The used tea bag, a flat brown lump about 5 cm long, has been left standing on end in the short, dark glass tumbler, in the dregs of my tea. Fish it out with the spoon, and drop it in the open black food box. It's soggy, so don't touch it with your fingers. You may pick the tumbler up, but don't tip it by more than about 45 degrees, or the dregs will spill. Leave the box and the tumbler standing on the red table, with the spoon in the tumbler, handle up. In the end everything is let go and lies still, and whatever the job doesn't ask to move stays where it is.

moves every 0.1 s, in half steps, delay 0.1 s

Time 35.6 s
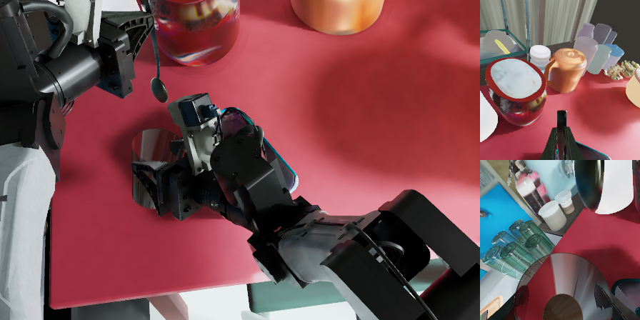C564 R453687344422529555562544565066 L458643366558533575581482445009

R447488563525484491490 L438514538497504490492
R454486557523486492490 L447516528497504490492
R454492557527484493490 L443526526495504487492
R449498559529482491490 L441530526495504487492
R449508559532480487490 L437540521496504485492
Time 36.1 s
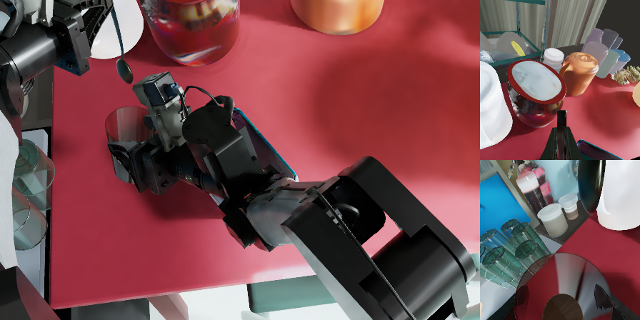C564 R444689354419528552559532574066 L445644374558531575581478446009

R456512552532480487490 L442546514496504485492
R465510543532478487490 L453548503496504483492
R470510537534478488490 L460546496498504484492
R477506528534478488490 L469548489496504483492
R482506522534478488490 L476562479488502479492
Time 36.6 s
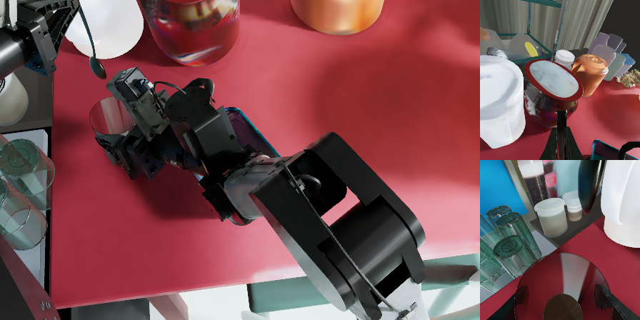C564 R437696361417529547552514584066 L434649378559525577581477445009

R486500519527482491490 L482578476484502476492
R490500517519488496490 L485584474482502476492
R494502515510492499490 L491574475482502476492
R497504514506496501490 L494564477484502476492
R497506514 L500566480484502478492
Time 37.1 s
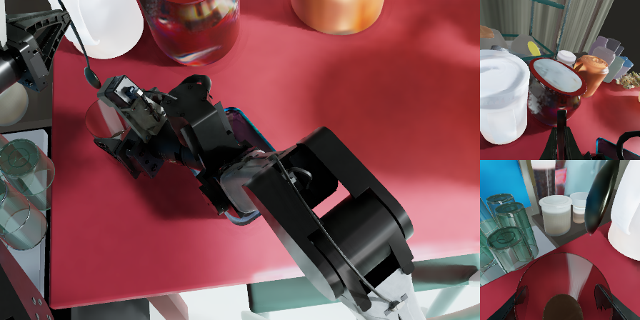C564 R435698362414528543546502589066 L431654376560520577579475445009

R499508514 L502580478480502480492
R499506514 L500592478478502482492
R499508512 L500596480480502484492
R499506512 L498594482483502486492
R501506512 L500594480483502486492
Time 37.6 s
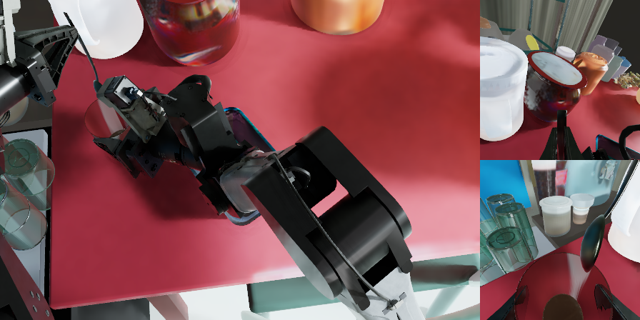C564 R434698362414528543545501589066 L431661375561519577578472444009

R501506512 L500594480483502486492
R501506508 L500592478483500486492
R501506506 L500588478483500488492
R502506504 L500586480483500488492
R502506502 L498576482485498490492
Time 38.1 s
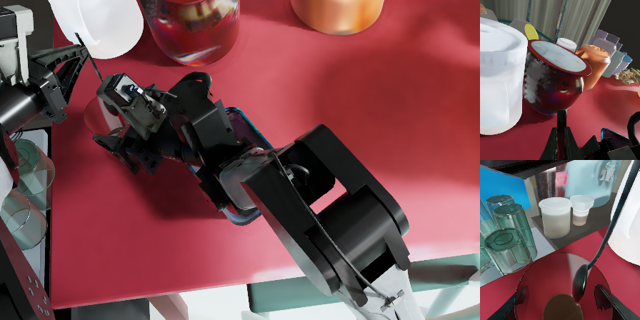C564 R434698364414527543544501590066 L432671375562518576577471443009

R504506502 L498570480485498490492
R502506500 L500564480485500490492
R502506500 L500564482487498491492
R502506500 L500560482487498491492
R502506500 L500562480485498490492
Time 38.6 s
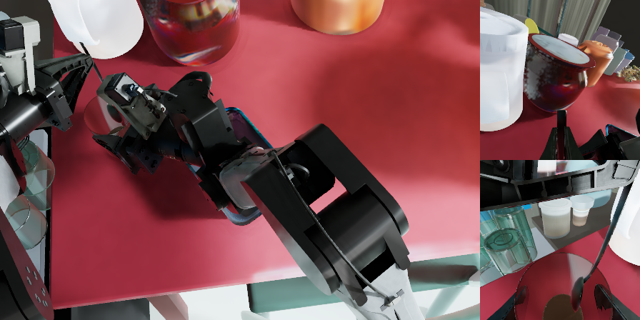C564 R434698364413526543544501590066 L432675375563517576577472443009

R502506500 L498564482485498490492
R502506498 L498562482487498491492
R500506498 L498562482485498492492
R500506496 L496560483485496492492
R500506496 L496556483485496492492
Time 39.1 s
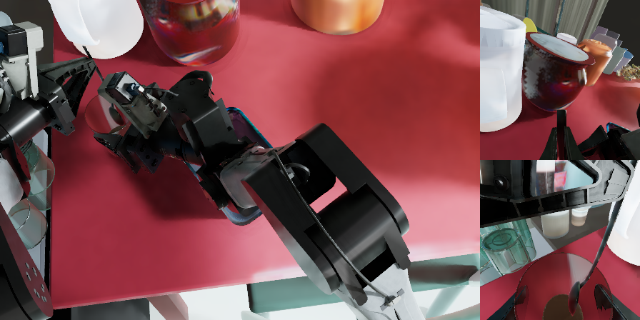C564 R434698364414526543545501589066 L432677374563516576577473442009

R500506496 L496554483485496492492
R500506496 L496554483485496492492
R500504496 L496554483485496492492
R500504496 L495542487489496493492
R500504496 L495518491494498497492
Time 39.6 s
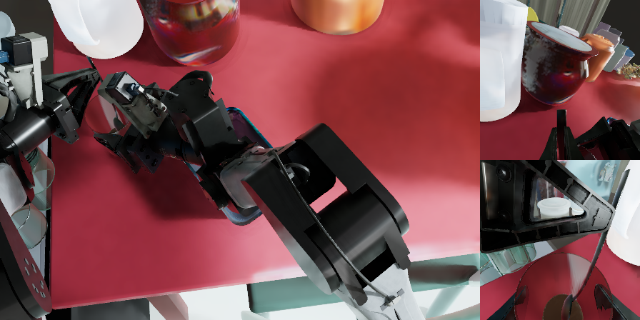C564 R434698364414526543545501589066 L432683373563518575576468444009

R500504496 L496502498
R500504498
R500504498
R500504498
R500504498
R500504498
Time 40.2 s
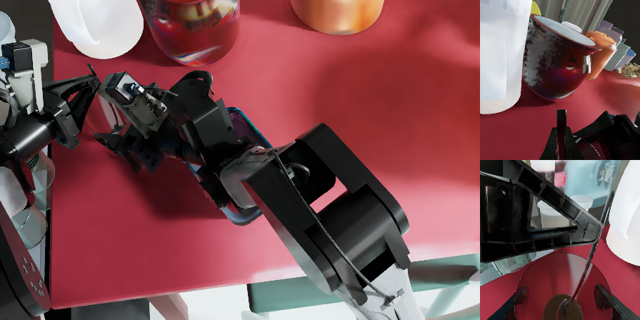C564 R434698364414526543545501589066 L432684372563519576577466445009

R500504498 L500496500
R500504498 L500496500
R500504498 L500496500
R500504498 L502496500
R500502498500500500526 L502496500502500500537
R500502498500500500526 L500496500502500500537
R500500498500500500522 L500496500502500500525
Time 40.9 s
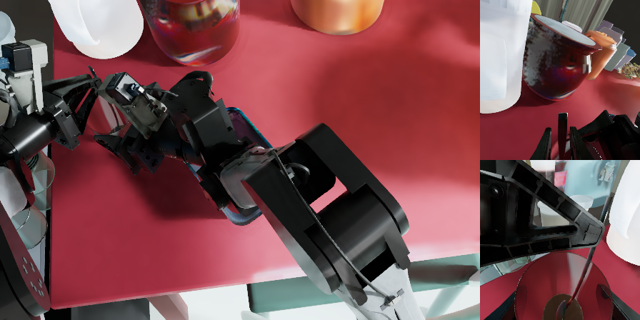C564 R434699364414527543545501589080 L432684372563519576577466445032

R498482502
R496472504 L497494494
R496472504 L493490489
R506466499 L481476472
R517458494 L472462457
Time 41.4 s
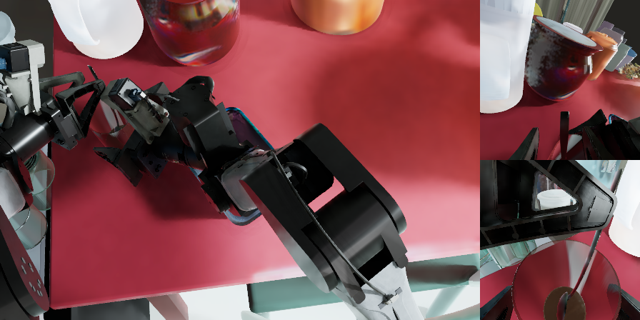C564 R435702363414529542545502590091 L430685372562520576577466446045

R538446482 L466438446506504503500
R553432478504500504500 L468420444512506505500
R543428489505500507500 L484430460513508505500
R545408489509500509500 L488430464513510505500
R550394481511498509500 L484430460512510505500
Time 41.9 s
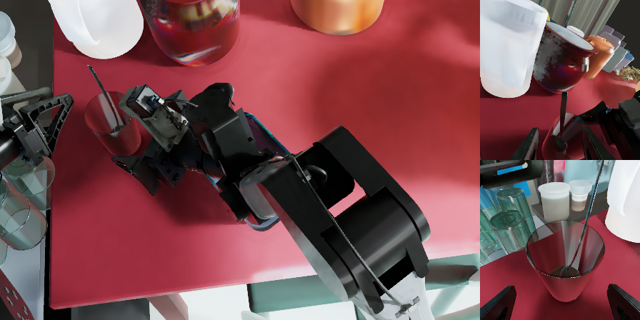C564 R443701359416533542546504589091 L422679363560522577578461450045

R551382479513496511500 L480420466515508508500
R546376485515496512500 L476404477523508513500
R525400491513496511500 L491418489523508513500
R511424493511496509500 L500438498521508510500
R500442496509496509500 L504454500515506508500
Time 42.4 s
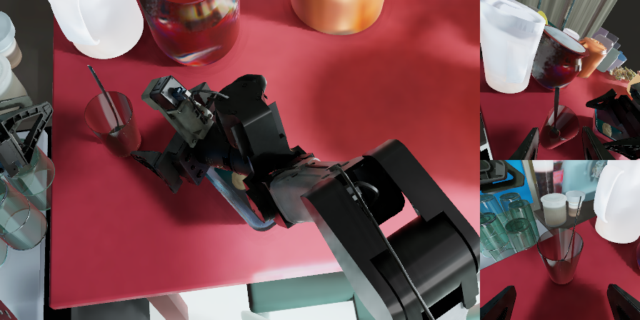C564 R452691356415531543546503589092 L418672357561522576577460450045

R500446498509496507500 L504460500513506505500
R500444500509498507500 L504460500512506505500
R500442502511498509500 L504460500512506505500
R500446502509498509500 L504464502512504505500
R502466502506498505500 L502472500508502505500
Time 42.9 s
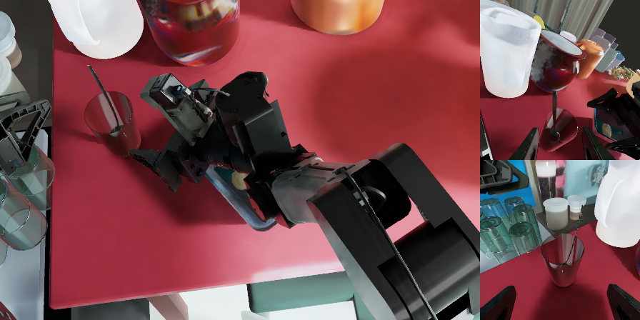C564 R452687355414529542545502589092 L418669357562520576577464447045

R500484502 L502488500
R500494502
R498496502
R500496502
R500496502
R500496504
R500496504
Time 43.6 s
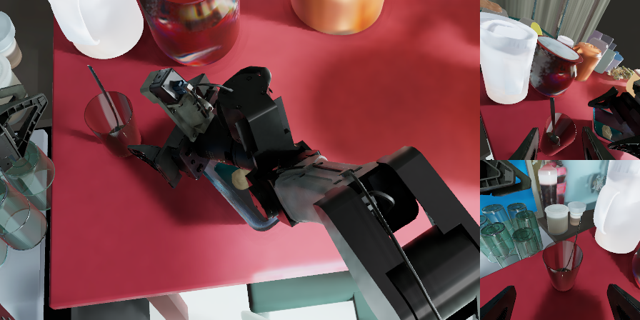C564 R452685355414528542544502590092 L418667357562519576577467445045

R498496504
R498494504
R498494504
R498494504
R518466502504502500460
R538440498506504501460
R563430497506506499460
R576448488505504494468
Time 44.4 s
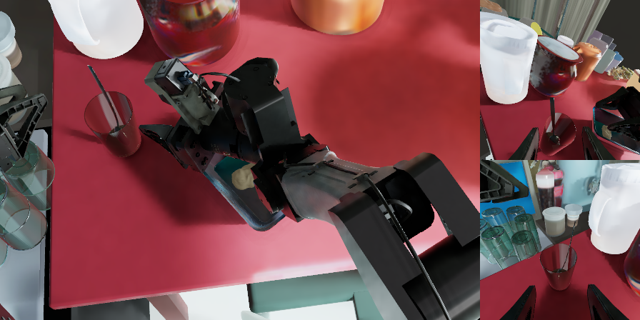C564 R455678356414527544546501589046 L418667357562519576577466445045

R583482479497504488479
R563512479493500487494
R561524472493498487500
R566534467490496485500
R577540462488496483500
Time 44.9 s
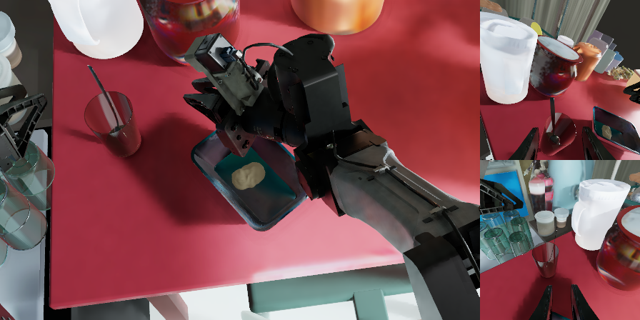C564 R470669355418532547550498587020 L418667357562519576577467445045

R576538464492494485500
R575544462492494485500
R573552458490492485500
R548546465491492487500
R546546467493490489500
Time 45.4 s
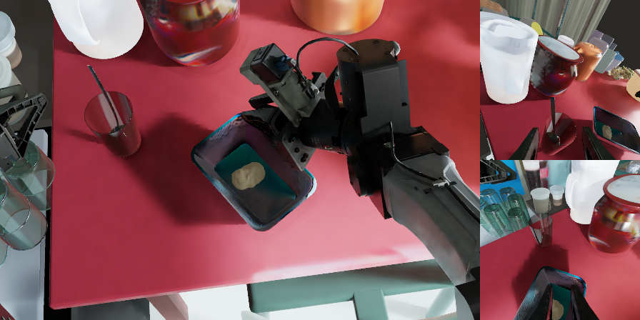C564 R487673350422543545550500586020 L418667357562519576577467446045

R552554461491490489500
R567562459489492487500
R546550463493492489500
R539554460493488489500
R540564450489484489500
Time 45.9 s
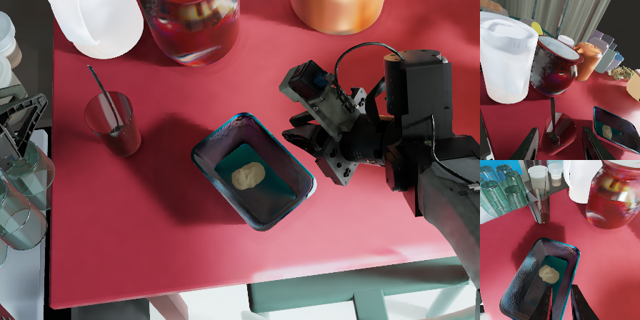C564 R499679346425552542549501587020 L418667357562519576577467446045

R548574447487484489500
R544580446489482487500
R538588446487482487500
R527586453487484489500
R519596450485482488500
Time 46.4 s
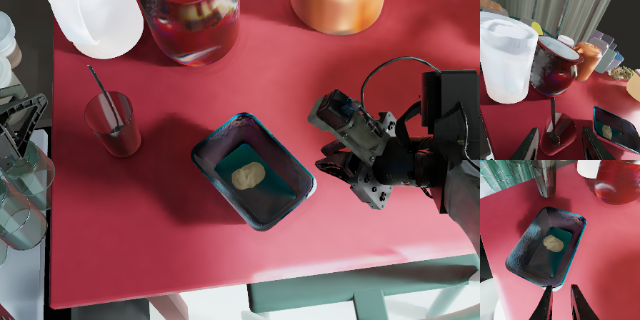C564 R509688338428560534544502590020 L418667357562519576577467446045

R514604445483482488500
R499600454487482491500
R485590468492486495500
R473568485496490498500
R465556488494494499500
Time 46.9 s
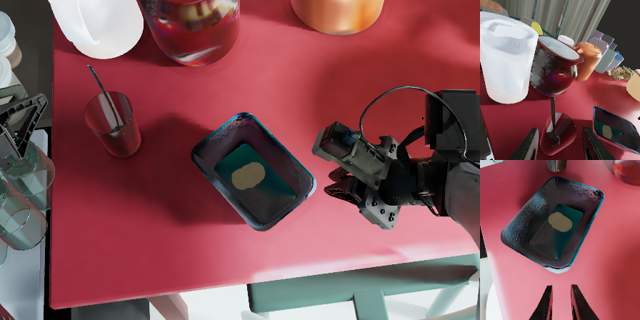C564 R511699335429564529537499593020 L418667357562519576577467446045

R459548488488496499500
R461548486482500500500
R464546484480502500500
R467542486482504500500
R476540483482504500500
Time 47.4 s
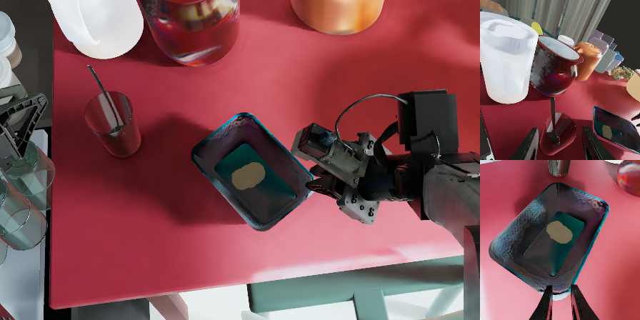C564 R505700338428563530534494594020 L418667357562519576577467446045

R480542484480504500500
R480544484480502500500
R480542484482502498500
R479538488484502498500
R479534492486502499500
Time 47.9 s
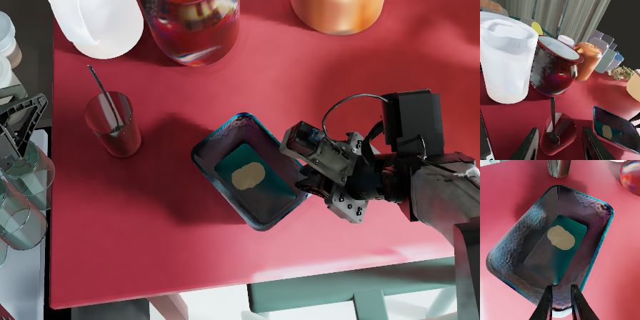C564 R502701339429564529535497594020 L418667357562519576577467446045

R483534492486504500500
R487532495488504501500
R489532493488504499500
R489534487486502499500
R492534485486500499500
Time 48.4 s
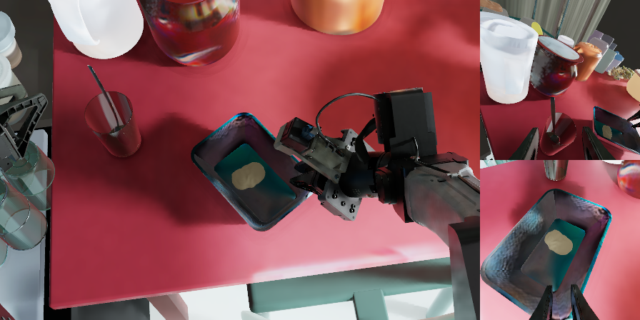C564 R500701340429564531537496593020 L418667357562519576577467446045

R491534487486500499500
R491534487488500499500
R491534487488500499500
R495528487490500499500
R499522490492500499500
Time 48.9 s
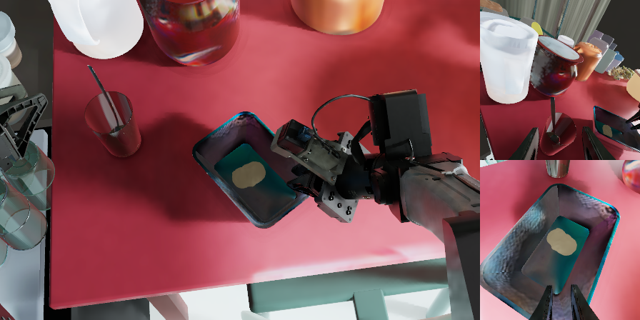C564 R499703339429564529537499593020 L418667357562519576577467446045

R501520490492500499500
R503518490492502497500
R505518492494502495500
R505516492494502495500
R505516492494502495500
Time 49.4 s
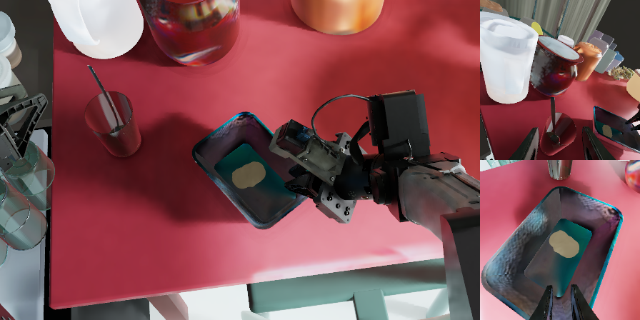C564 R499703339428563528536500593020 L418667357562519576577467446045

R505516492494502495500
R505516492496502496500
R505514494496502496500
R505516492494502495500
R505516492494502495500
R505516492494502495500
R505516494496502496500
R505514494496502496500
R505516492494502495500
R503490512504502496500
R501462532514502498500
R507448531512504497500
R511434527512504499500
R530430521510508501500
R548426519510512503500
R571436514510514503500
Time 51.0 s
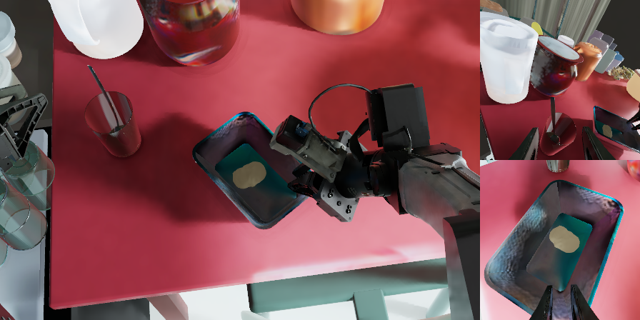C564 R501702338431568526539505592020 L418667357562519576577467446045

R578448506512510503500
R564468489512500505500
R547486475511490507500
R526486479512488505500
R509500473512484505500
